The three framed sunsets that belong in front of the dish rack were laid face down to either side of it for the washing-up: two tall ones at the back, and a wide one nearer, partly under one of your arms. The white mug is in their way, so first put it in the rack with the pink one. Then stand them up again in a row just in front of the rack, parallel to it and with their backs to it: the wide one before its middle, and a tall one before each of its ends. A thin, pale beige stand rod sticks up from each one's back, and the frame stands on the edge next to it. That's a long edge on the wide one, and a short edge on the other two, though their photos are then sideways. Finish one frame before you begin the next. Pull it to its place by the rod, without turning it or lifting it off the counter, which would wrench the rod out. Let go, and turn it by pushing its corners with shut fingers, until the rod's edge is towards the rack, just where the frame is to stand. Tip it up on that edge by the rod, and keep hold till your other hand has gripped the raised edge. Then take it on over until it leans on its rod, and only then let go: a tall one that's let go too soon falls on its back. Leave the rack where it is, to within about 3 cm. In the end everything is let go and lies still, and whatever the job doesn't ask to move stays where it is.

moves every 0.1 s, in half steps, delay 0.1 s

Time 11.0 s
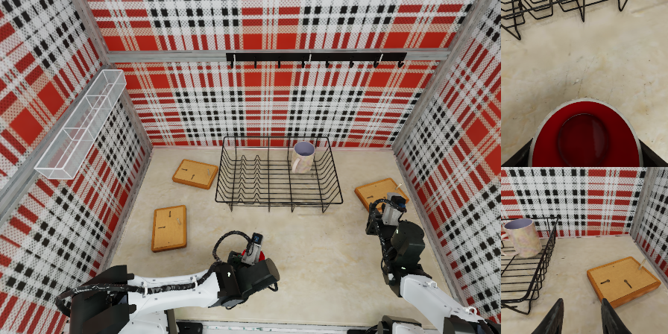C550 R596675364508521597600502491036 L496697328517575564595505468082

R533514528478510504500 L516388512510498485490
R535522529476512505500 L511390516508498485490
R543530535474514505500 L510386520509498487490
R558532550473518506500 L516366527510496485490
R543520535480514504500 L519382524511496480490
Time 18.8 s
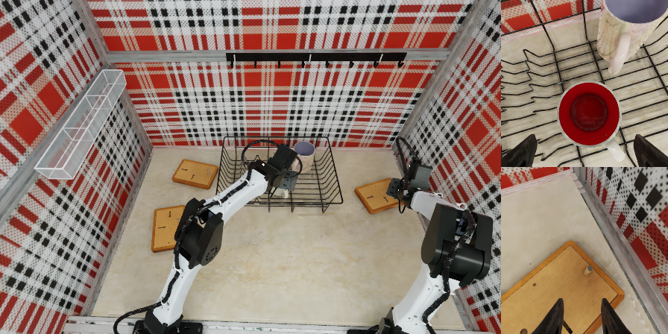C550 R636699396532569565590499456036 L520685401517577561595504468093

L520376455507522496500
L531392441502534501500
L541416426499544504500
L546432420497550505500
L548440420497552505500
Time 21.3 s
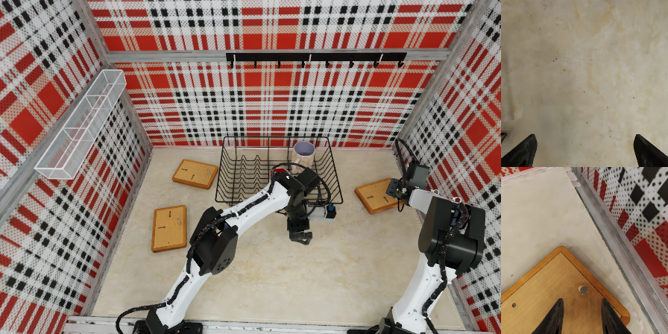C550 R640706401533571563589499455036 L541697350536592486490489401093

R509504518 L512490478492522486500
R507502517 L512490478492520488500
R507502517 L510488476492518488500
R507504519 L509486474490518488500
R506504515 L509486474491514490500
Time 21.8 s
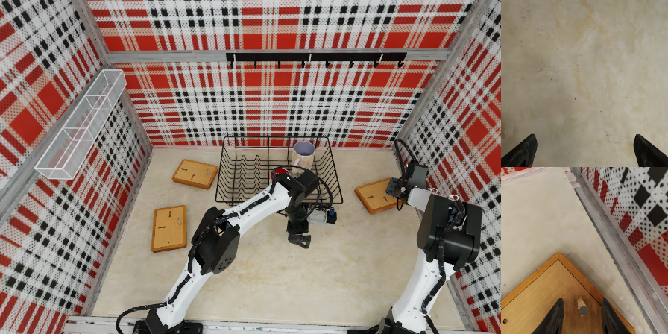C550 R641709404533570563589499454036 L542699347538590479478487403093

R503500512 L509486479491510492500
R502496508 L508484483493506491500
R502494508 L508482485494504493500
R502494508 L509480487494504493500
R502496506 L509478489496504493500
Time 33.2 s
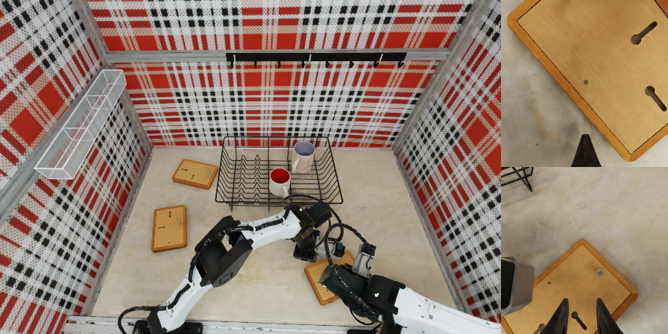C550 R571697321523574563591506460027 L548715334535592485464498407000

R534488465448480484500 L499524511505498505500
R526496468445468489500 L496524507505498505500
R518498468444460493500 L496524507504498505500
R515502466446456499500 L494526508504498505500
R512506463447454503500 L493526506504498507500
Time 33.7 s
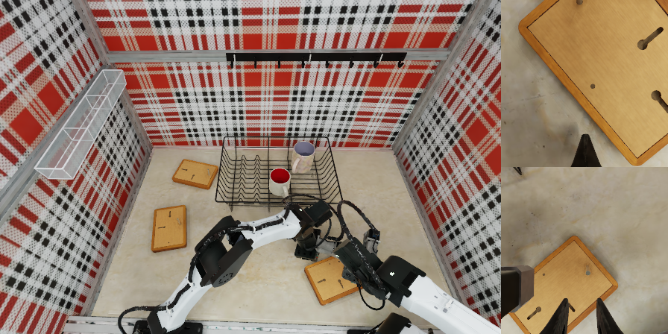C550 R574691321518587546594498466027 L549715335536592486465500406000

R515518456446454509500 L493526506504498507500
R515524450446456513500 L493526506504498507500
R516530441447456519500 L493526506504498507500
R514532434451456524500 L493526506504498507500
R508530425455456532500 L495524505504498505500
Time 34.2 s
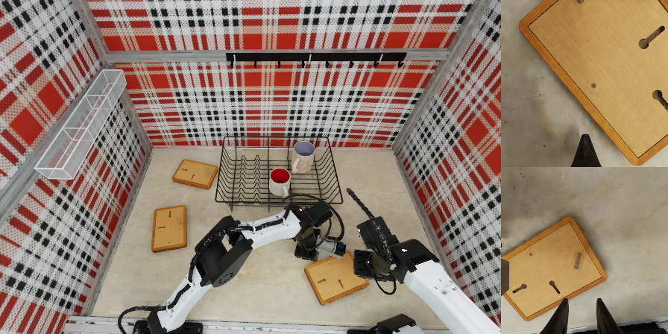C550 R579694319504597523599500483027 L549715335536592487465500406000

R504528420458456535500 L495524504
R494528412460456541500 L496520499
R488528406463456544500 L495518497
R477532405471460550500 L497516497
R467532407476462555500 L497516497
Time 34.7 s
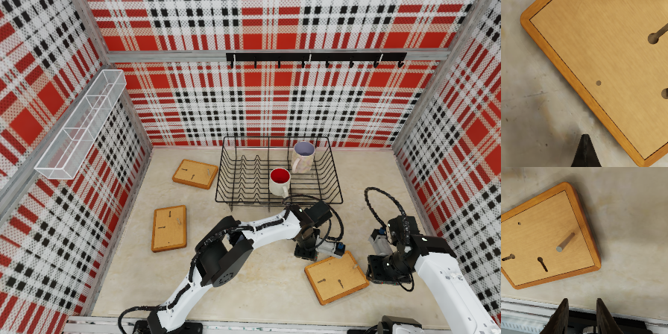C550 R584698313482598507598518498027 L549716336535593489466502406000

R462544424480470547500 L497514497
R459550443485476535500 L497514497
R463550457489482526500 L497514497
R470544467491488519500 L497514497
R475536472492492515500 L497514497
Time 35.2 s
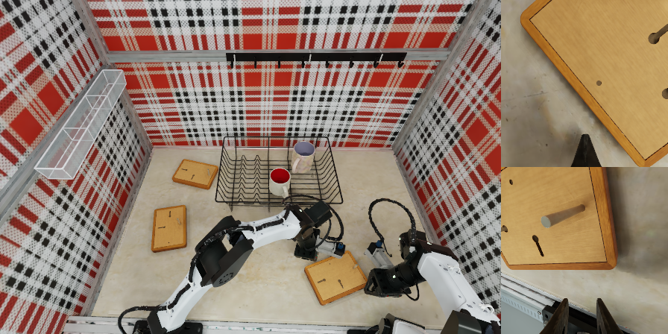C550 R582707307464593498593536509027 L549716336535593489466502406000

R475530472491496513500 L497514497
R476526467489496512500 L497510497
R476522465489498512500 L498506499
R474522462486498510500
R474520462484498511500
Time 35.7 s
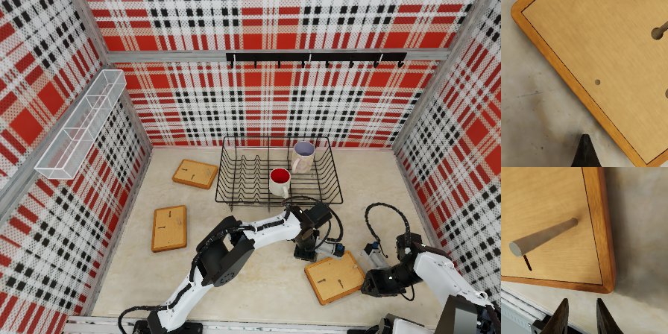C550 R582712309463593500592537512027 L548717336534593488466501406000

R476522459484500511500
R475516457482500511500
R475510455484500511500
R476506459484500511500
R476504459484500511500
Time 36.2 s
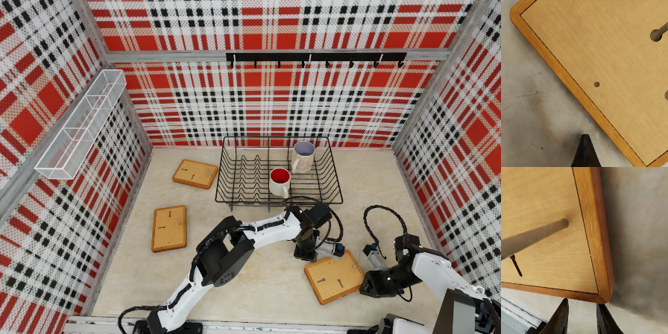C550 R582715309463593500592537512027 L548717336534593488466501406000

R476504459484500511500
R475504457484500511500
R475504457484500511500
R475502457484500511500
R475502457484500511500
R475502457484500511500
R475502457484500511500
R475502457484500511500
R475502457484500511500
R478500460484500509500
R483498470488498508500
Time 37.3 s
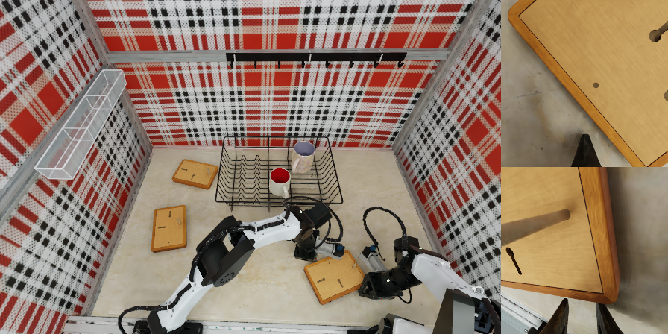C550 R580716307461592498591539511027 L548718336534593488466501406000

R488496479491500505500
R491498482492500502500
R493498483492500502500
R493498483492500502500
R495498483492500502500
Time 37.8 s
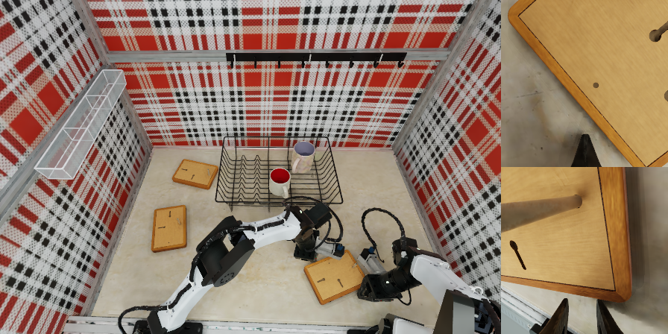C550 R579716306460592497591540512027 L548718336534593488466501406000

R496498485492500502500
R496498485492500502500
R496498485492502502500
R496498485492502502500
R496498485492502502500
R502500501496500501472 L499500496
R510500520502500499472 L498498494501498498500
R519502538504496501490 L490500480
R529502556509494502500 L482496468503498495500
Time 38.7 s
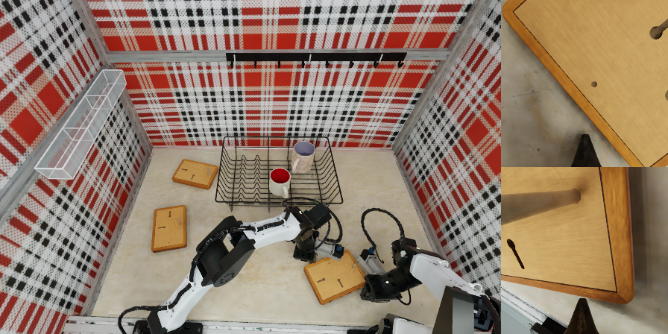C550 R579716306459591494591541511000 L548718335535593488466501406000

R533500565516486506500 L477496448505500495500
R533498563522482510500 L474496432503500497500
R529498566529478513500 L480496424503500497500
R527496571531474514500 L486496423503500497500
R517492574534474515500 L493496423503500497500
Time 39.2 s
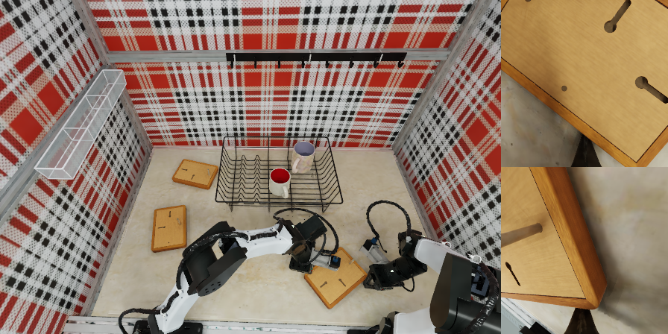C550 R584717315454589497587545519000 L545718327540592493467508406000

R510488578535474515500 L496494422503500497500
R497486578539474514500 L503494424503500495500
R487488577539474514500 L508494425505500495500
R479490571537476514500 L514494434505500495500
R473492566535478513500 L516494441505500495500
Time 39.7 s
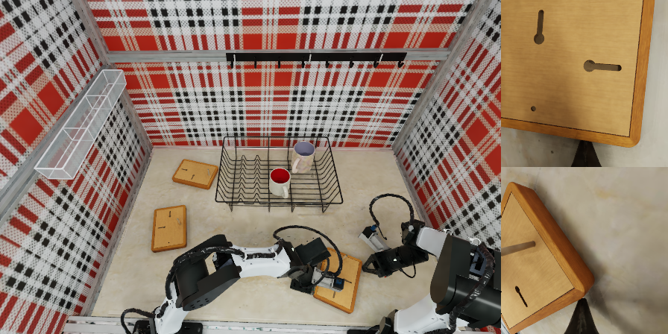C550 R585716327447585506580547539000 L546718314542591497466513407000

R500500500500500500500 L500500500500500500500
R500500500500500500500 L500500500
R503500495 L497500505
hold
R501500496
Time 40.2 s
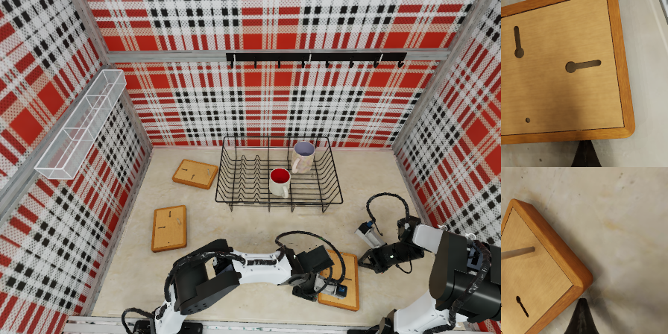C550 R583716331445583509576546546000 L546718311543590498466515407000

R501500496
R503500495
R503500495
R503500495
R503500495
R503500495
R503500495
R501500496
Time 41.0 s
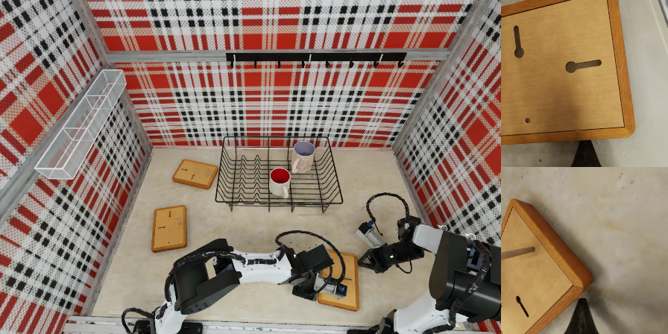C550 R583716331445583509576546546000 L546718311543590497466514407000

R501500496
R497492503502498501500 L500494492
R492484509507496504500 L499488482
R488482516514494504500 L502486472502500501500
R484482523518492505500 L505484465504500501500
R481484522518492505500 L504484463
R480486518516492506500 L506484463
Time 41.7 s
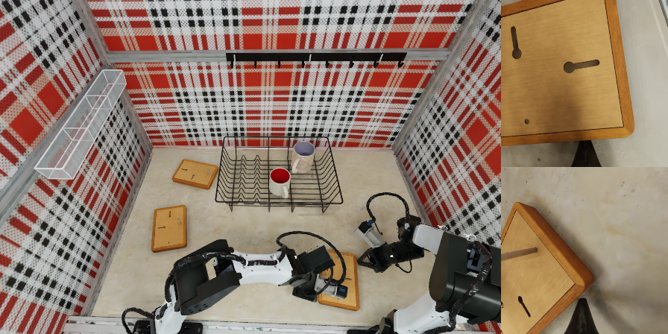C550 R583715332444582511575545548000 L546718310542591499466514407000

R485488515514494504500 L505484467501502498500
R486490510512494505500 L507484473
R490490503505496505500 L497488476498502501500
R493488496501496504500 L489494476497504503500
R504466493498496507500 L474476476497504505500
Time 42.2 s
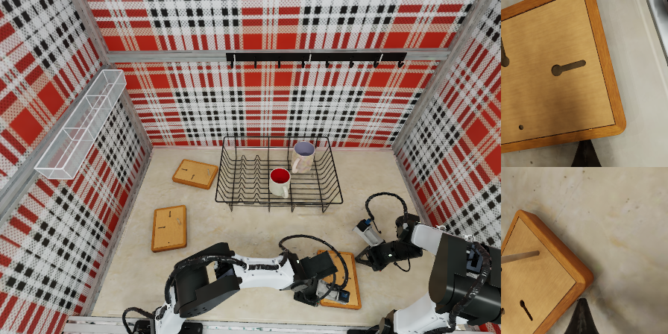C550 R581714333443581513574544551000 L547718308541591500466515407000

R518442489496496507500 L460460476499506504500
R513422494509492510500 L476426480510508491500
R503414497522490510500 L503392489523510473500
R487436499534486511500 L530384496536510459500
R482458509545484510500 L539396499544508450500
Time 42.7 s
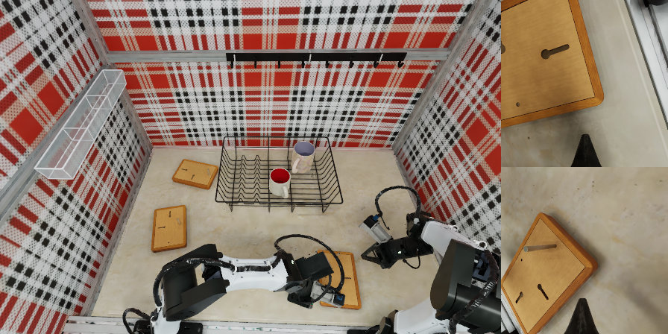C550 R583704333441579515571543555000 L542712306540592501463517409000

R480478512548482509500 L535418500548506449500
R478488510550482509500 L530426502550504448500
R480486512554484507500 L530414504552500443500
R483484513555486505500 L535396505553498437500
R484478509555484505500 L535382505551496431500
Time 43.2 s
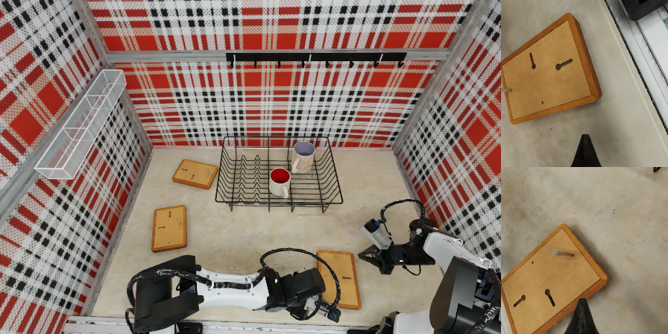C550 R579701332435571528564531571000 L541707303555581518462544419000

R483474507557482504500 L533376505549494430500
R483472505557482504500 L524380505543490432500
R482470501559484504500 L518382503539490433500
R477480507549486503500 L509390502532490439500
R478488510536490502500 L504398501526490447500
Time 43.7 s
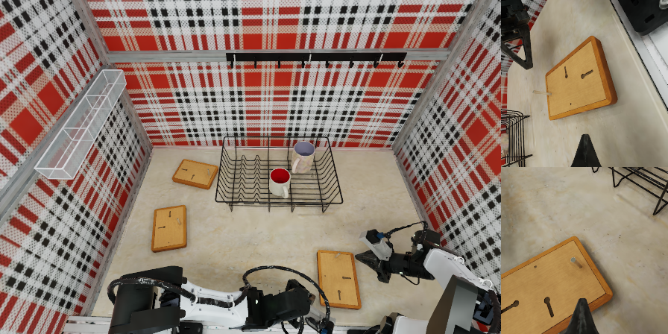C550 R576698330430559541556510582000 L540699302572560535474569433000

R480496516526494503500 L504402501520490453500
R482498516521494502500 L502408501516492456500
R485496515516496504500 L502416501512492461500
R489496513511498503500 L502426499509494466500
R489498512507500504500 L501432498508494469500
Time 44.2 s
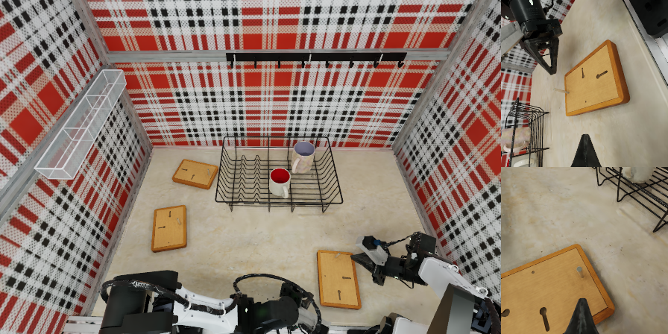C550 R573699330429554545553499585000 L539695302577548542484578440000

R484502509 L499436496508496469500
R486500508 L499440496506496471500
R493496510 L503438497504496472500
R499492511 L508434498504496472500
R498492509 L510434497502498472500
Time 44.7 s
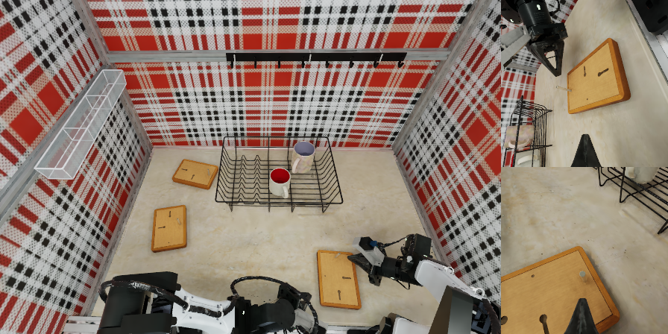C550 R571701330428553545553500585000 L537695302577546543485580441000

R498492507 L508436498502498472500
R498492507 L508438498502498472500
R497492505 L508438498502498472500
R498492507 L508440498503498474500
R498492507 L508440498501498475500
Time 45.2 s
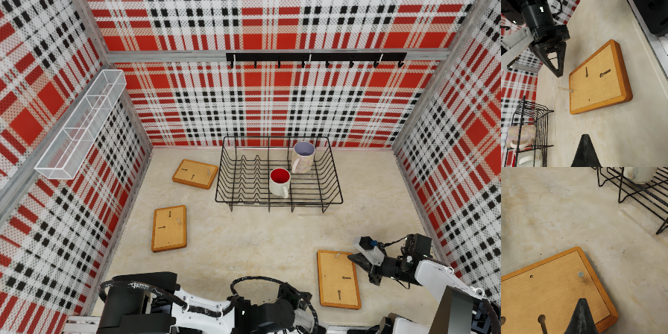C550 R571701330428553545553499585000 L537694302578545544486580442000

R498492507 L507440496501498475500
R498492507 L507440496501498475500
R497492505 L508442498501498475500
R497494505 L508442498501498475500
R497496503 L507442496501498475500
R497496503 L507444496501498475500
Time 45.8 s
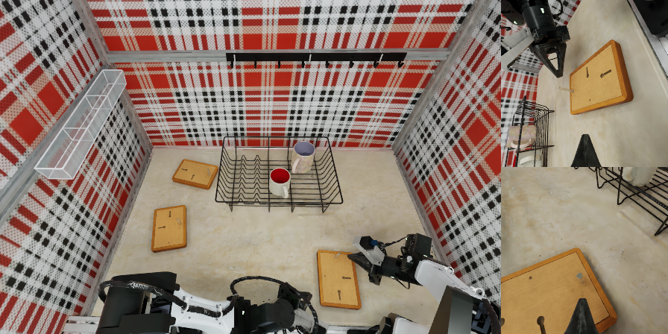C550 R571700331428552546553499585000 L537694302578545544486580442000

R496496501 L508442498501498475500
R496498501 L508442498501498475500
L507442496501498475500
L507442496501498475500
L507442496501498475500
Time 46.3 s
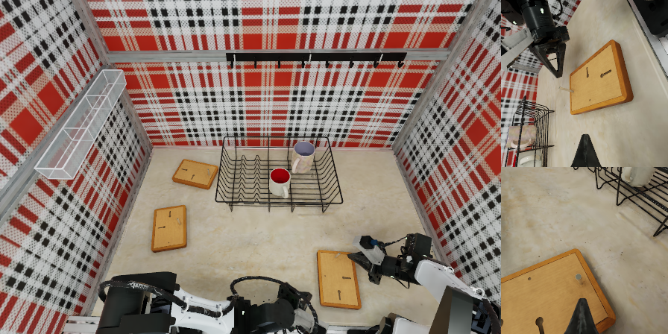C550 R571700331428552546554499584000 L537694302578545544486580442000

L508442498501498475500
L508442498501498475500
L508448498502498477500
L506458498500498479500
L506460498501498481500
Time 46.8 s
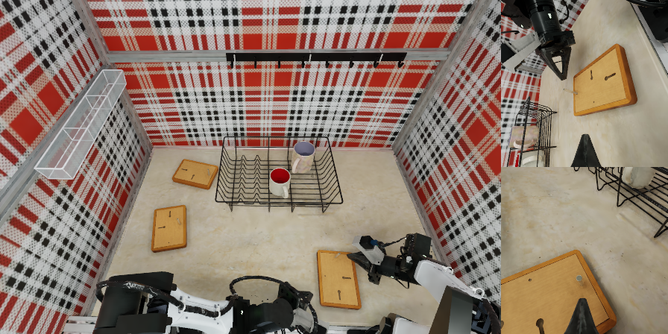C550 R570700331428551546553499585000 L538692302579543544489581442000

L506460498501498481500
R495506504498500501536 L506460498501498481540
R490514507498500501536 L506460498501498481540
R481526514498500501523 L506460498501498481540
R479532521 L506460498501498481525
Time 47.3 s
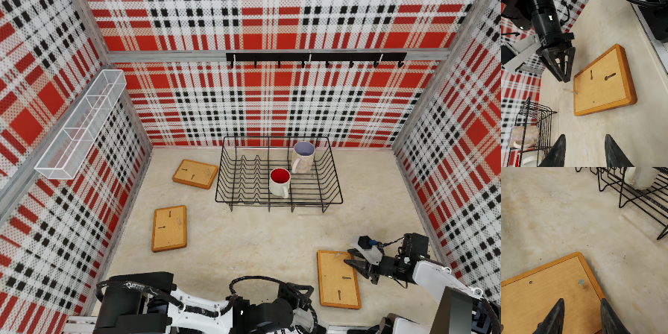C550 R569701331427551545552499585035 L538692302579543544489581442042

R486526523 L506460498501498481517
R491520527503506495500 L506464498501498483505
R496516530502508493500 L506472498501498487500
R497520526502508493500 L504484501500498492500
R501520527500508494500 L502492499
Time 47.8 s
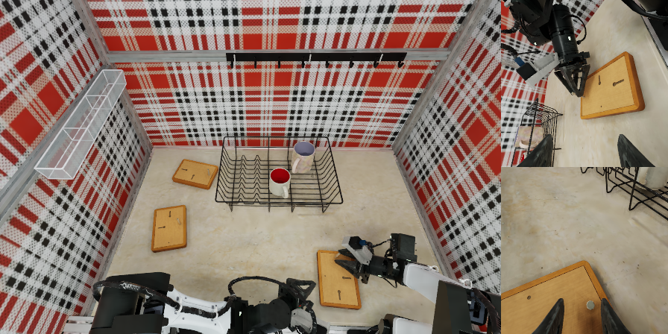C550 R563704333424549543550501586036 L538688301582537544494582443063

R505518524502508491500 L502494499
R503518524502508491500 L502494499
R502518522502506491500 L502496499
R500520523500506492500 L502494499
R506516521502508491500 L502496499
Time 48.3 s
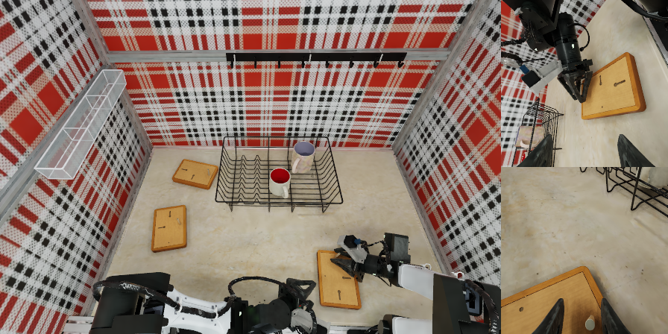C550 R560707334424549543551502586036 L538687301582537545495582443063

R510512520502508491500 L502496499
R513510517502508491500 L502494499
R513510515502506491500 L502496499
R512510513502506491500 L502496499
R512510513502506491500 L502496499
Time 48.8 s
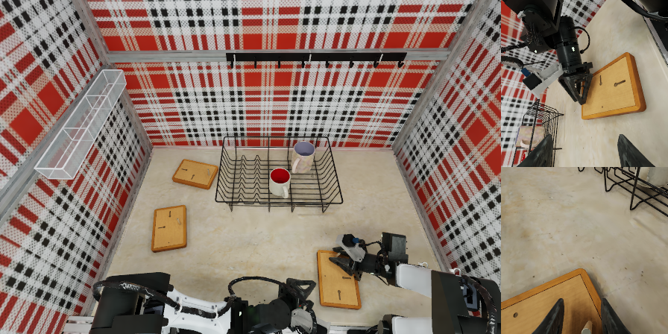C550 R560707335425549544551502586036 L538687301582536545495582443063

R512510511502506491500 L502496499
R512510511502504491500 L502496499
R511510509502504491500 L502496499
R512510511502504491500
R512510511502504491500
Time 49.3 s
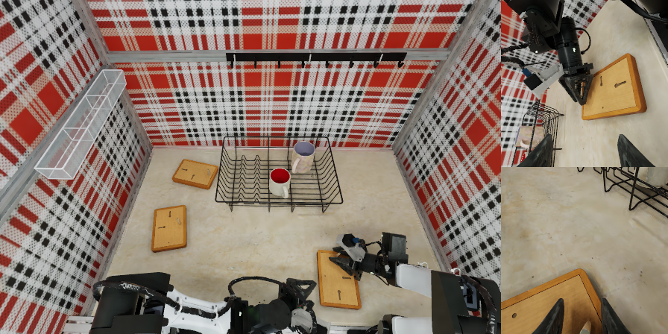C550 R560707336425549544552502586036 L538687301582536545495582443063

R512510511502504491500
R512510511502504491500
R512510511502504491500
R509506510502504493500
R507502510503504495500
R505500509
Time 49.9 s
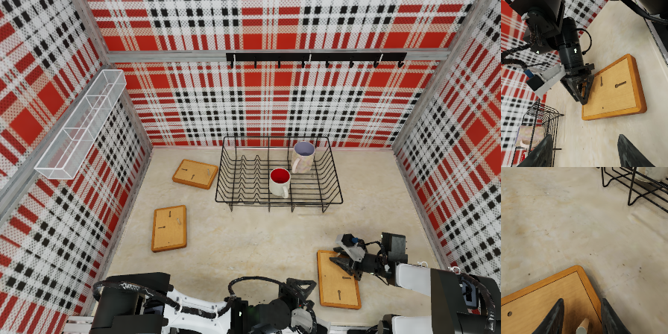C550 R561708336427551545553501585036 L538687301582536545496582442063

R504498505
R503500503
hold
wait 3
R501500502499500498464
R501500502500500500464
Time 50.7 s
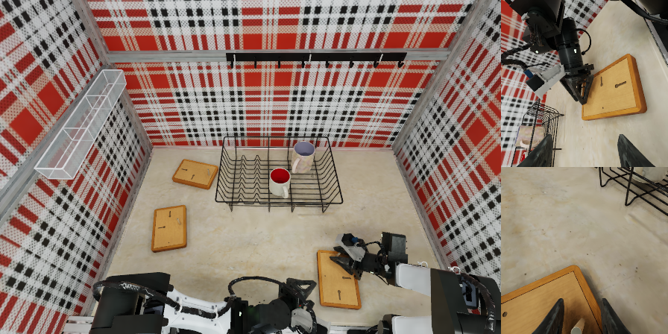C550 R561708337427551546553500585025 L538687301582536545496582442063

R501500502500500500486
R501500502500500500496
hold
R501498502500500500496
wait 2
R500500500492500500496
R500502500484500501496
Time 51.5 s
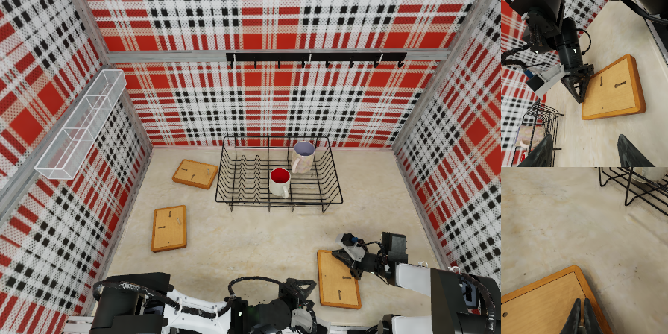C550 R561708337427551546553500585005 L538687301582536545496582442063

R501502502471500502496
R501502504464500504496
R499502504457500504496
R498500501455500504496
R496502495452500505496
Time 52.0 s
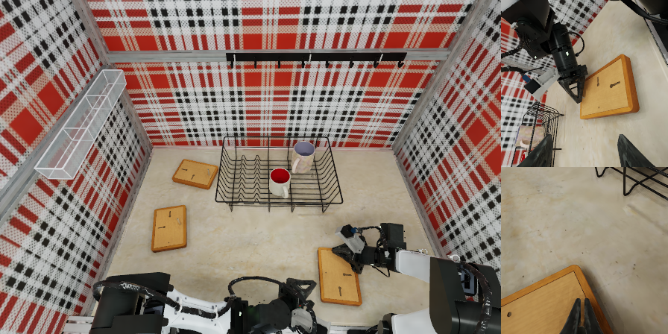C550 R562708340427557538554514583005 L538687301582536545496582442063

R495502491450500506496
R495502489448500507496
R494502487446500507496
R496504485446500507496
R496504485444502508496
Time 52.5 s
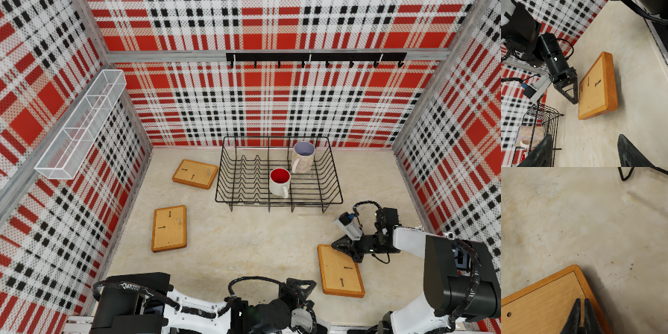C550 R562708344425562523553534578005 L538687301582536545496582442063

R495504481450502506496 L508502506500502500500
R493504477455502504496 L516506512500504500500
R494504473466500504496 L531512520500508500500
R494504471474500503496 L543520527501512502500
R493504469478500502496 L552524529501512502500
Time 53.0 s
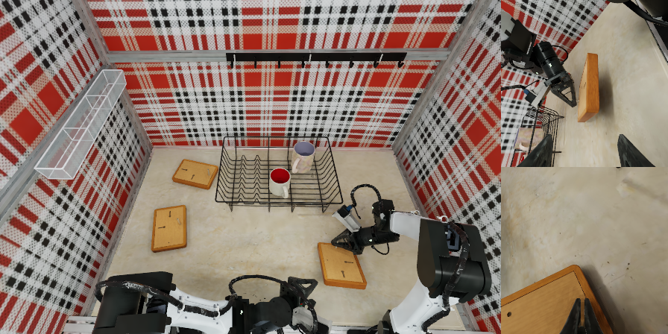C550 R563709346424564513552548570005 L540687303583535544496581442063

R493504469480500502496 L555524524502512501500
R493504469480500502496 L557522519502512499500
R493504469480500502496 L555520518502510499500
R493504469480500502496 L541516513502508501500
R494504471480500502496 L535514513502506501500
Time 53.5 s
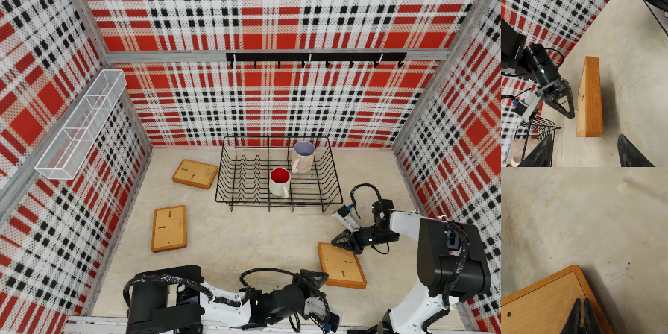C550 R563709346424564512552549570005 L550691308584536541494581442063

R495504474482500501496 L530514512
R497504482488500501496 L529518515
R498504486490500501496 L525520514
R499504488492500500496 L522520510
R499504488492500500496 L522518510
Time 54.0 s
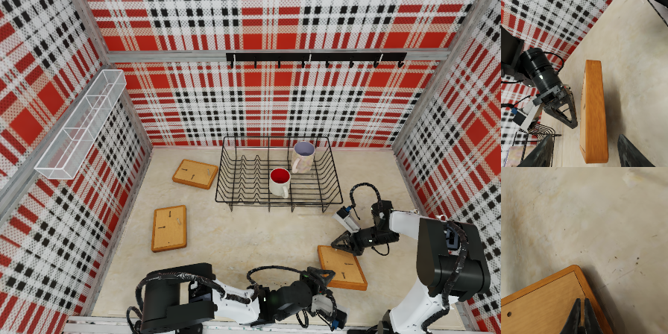C550 R562709344424564509552553567005 L554692309585535540494582443063

R499504488492500500496 L522518510
R499504488492500500496 L520520513
R499504488494500500496 L516518512
R499504488494500500496 L511518509
R499504488494500500496 L508516506
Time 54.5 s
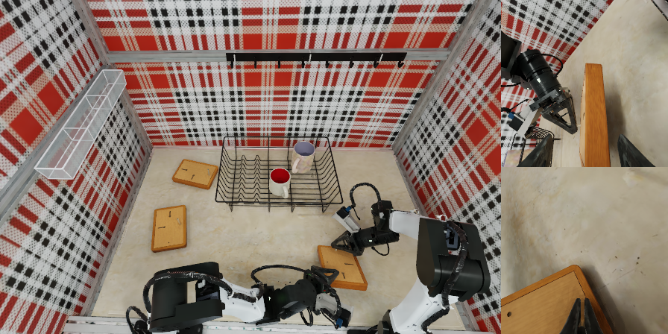C550 R562709344424564509552553567005 L557693310585535540494582443063

R499504488494500500496 L508514506
R499504488494500500496 L506516507
R499504488494500500496 L506516507
R499504488494500500496 L506516507
R499504488494500500496 L506516507
R499504490494500500496 L506516507
R500504494 L505514505
L502508501
hold
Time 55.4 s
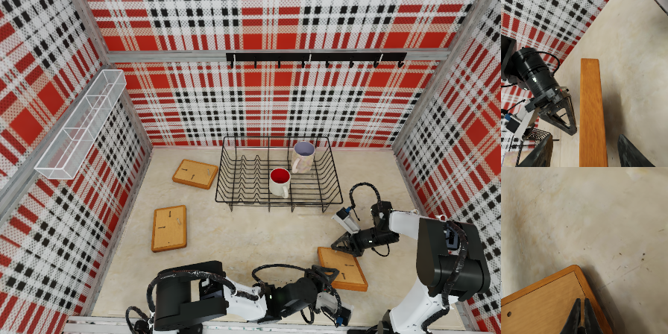C550 R562709343423564507552555565005 L558694311584536540492582443063

hold
hold
L502500499500500500460
L502500499500500500460
L500500500500500500460
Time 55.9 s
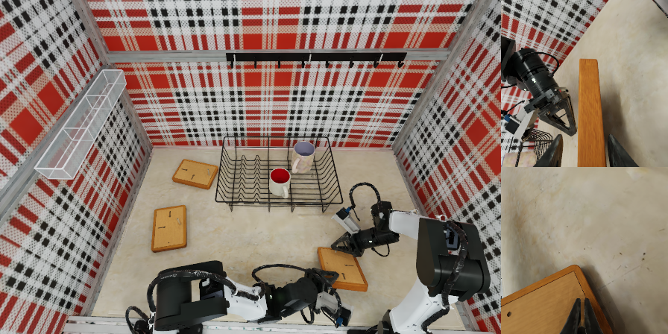C550 R562709343423564507552555565005 L558695311585536539492582443034

L500498500500500500475
L501496502499498498479
L501496502499498498479
L501498502499498498479
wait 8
R500502500500500500526
R500502500500500500526
R499500502502500501518
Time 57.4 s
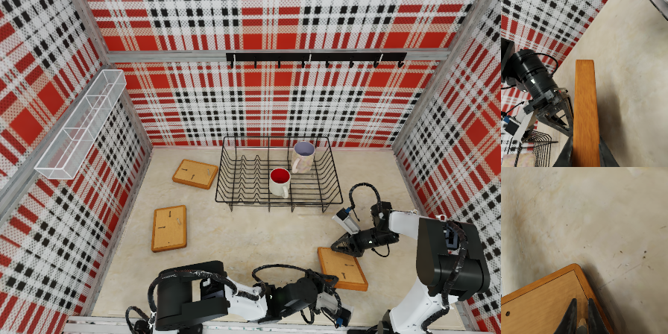C550 R562709342423564506552556565020 L558695311585536539492582443021

R502498506
R502498506
R502498508
R514490506
R524480505
R547462505
R564448505
R578440511509500495500 L495502504492502509490
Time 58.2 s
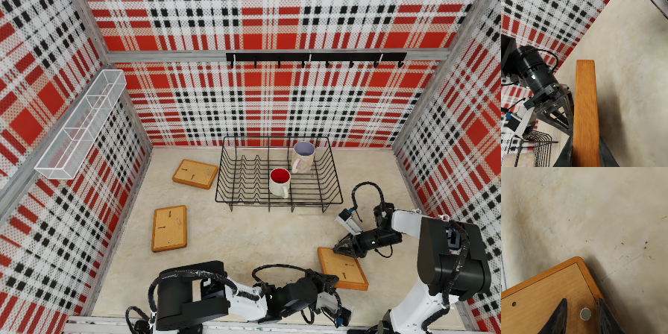C550 R565708340424564504552558562029 L558695311585535539493582443021

R580438512515500494500 L491502505481502514490
R576442510517498493500 L489504505476504519490
R580450510521502486500 L485496513466502520490
R586456517525506478500 L484492517460502520490
R578462519526506476500 L482494516462502519490
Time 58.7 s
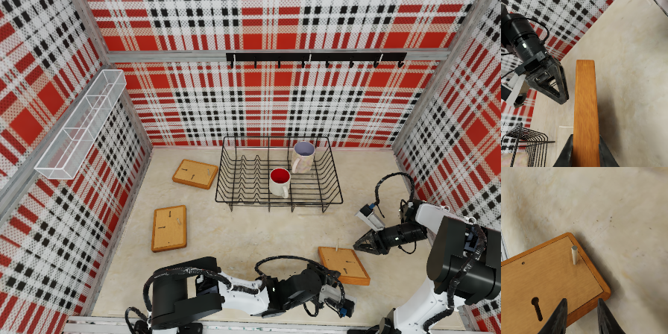C550 R580701340427568507558556560029 L560692314584541536492575434021

R582454524528508467500 L483494520455502519490
R588446525530510460500 L483490521452502520490
R572450525528508467500 L481498514460502520490
R565446529529504465500 L479508514456502521490
R557444532528498461500 L480518516452502522490
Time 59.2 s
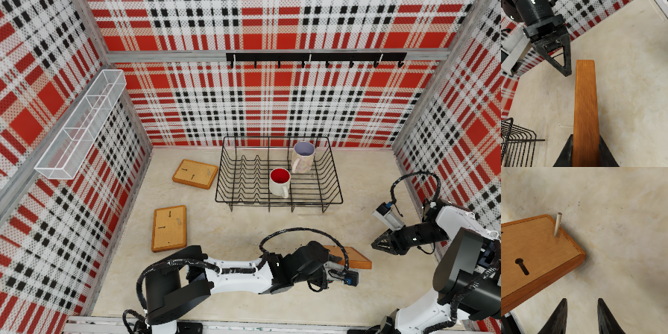C550 R594698340441579516570541559029 L561686322582550528493557418021

R560436537532494453500 L480508526444502522490
R564428542535494448500 L484504532439502520490
R562432541532496453500 L484504532438502518490
R557438538530498458500 L485506527438504516490
R543450535527498470500 L484508525437504514490
